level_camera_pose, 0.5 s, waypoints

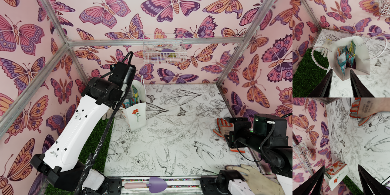R 361 524 253, -6 70 72, 5 72 -69, 78. L -127 436 395, -15 71 69, 97 -2 23, 41. Camera 798, -1 77 64, 100 1 0
R590631313494570572505572431078 L468609349485571569597498523041

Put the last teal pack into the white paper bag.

R590631313494570571505572430079 L466601342516571568597500477040
